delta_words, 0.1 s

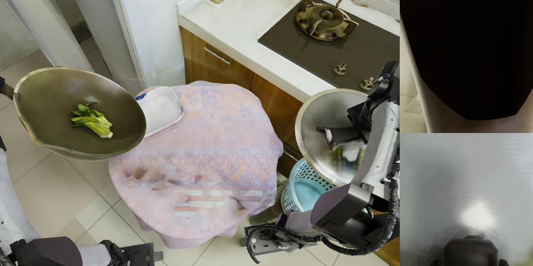R 440 611 289, 38 92 10, 29 -1 -96, 45. L -505 453 361, -45 34 82, 59 -57 56, 35. Camera 843, -1 91 42, 100 1 0

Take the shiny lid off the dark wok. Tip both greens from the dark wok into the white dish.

R right 0 close 45 L left 27 down 29 away 8 tipnear 5 ccw 2 tipleft 3 close 35
